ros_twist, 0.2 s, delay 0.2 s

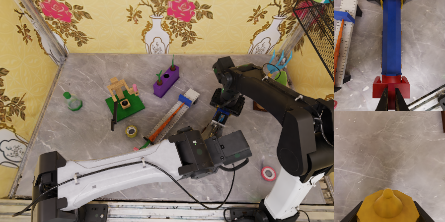R 383 -218 77, 14 -12 -98, -48 -87 4, 62. L 189 -109 175, 43 -22 -87, -48 -88 -2, 9. Camera 10 -9 726, 49 3 -87, 2 -100 -2

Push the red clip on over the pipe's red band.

right_twist: {linear: {x: -0.002, y: 0.002, z: 0.005}, angular: {x: 0.00, y: 0.00, z: 0.00}}
right_gripper: {position: 0.021}
left_twist: {linear: {x: -0.003, y: 0.003, z: -0.021}, angular: {x: 0.01, y: 0.00, z: -0.01}}
left_gripper: {position: 0.000}
